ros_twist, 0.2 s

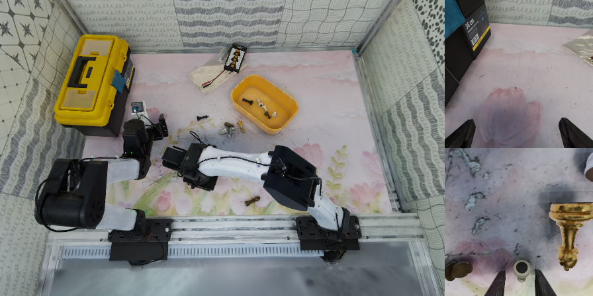R 153 100 18, -2 0 -100, -32 -95 0, 28. L 378 293 76, 89 7 -44, 8 -100 0, 84. Camera -36 24 838, 36 1 -93, -1 -100 -2

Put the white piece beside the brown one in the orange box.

right_twist: {linear: {x: -0.002, y: 0.000, z: 0.001}, angular: {x: 0.00, y: 0.00, z: 0.00}}
right_gripper: {position: 0.028}
left_twist: {linear: {x: 0.000, y: 0.000, z: 0.000}, angular: {x: 0.00, y: 0.00, z: 0.00}}
left_gripper: {position: 0.084}
